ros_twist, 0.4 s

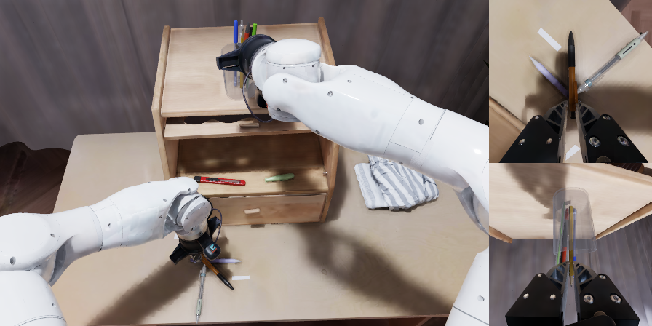R 643 10 495, 86 26 -43, -25 96 8, 6. L 409 134 24, -5 -4 -100, -71 70 0, 10. Camera 9 -3 983, 58 2 -81, 0 -100 -3

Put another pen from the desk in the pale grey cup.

right_twist: {linear: {x: 0.014, y: -0.007, z: -0.003}, angular: {x: 0.04, y: 0.12, z: 0.00}}
right_gripper: {position: 0.019}
left_twist: {linear: {x: 0.000, y: -0.003, z: 0.000}, angular: {x: 0.00, y: 0.00, z: 0.00}}
left_gripper: {position: 0.000}
